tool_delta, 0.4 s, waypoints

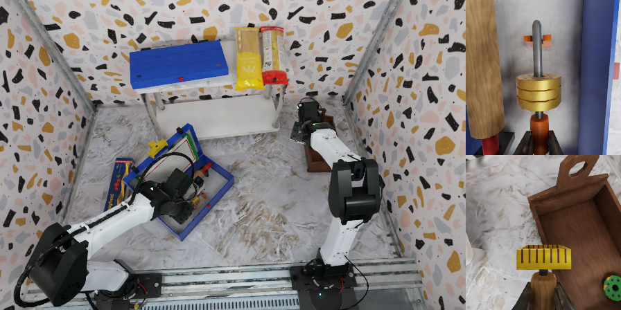R 275 846 623, 19 80 57, 94 1 -33, 21. L -164 886 339, 14 95 27, 77 6 -63, 15. Camera 949, 0 85 53, 100 0 0

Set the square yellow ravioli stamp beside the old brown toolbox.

R473481479470503542479 L500500500500500499485
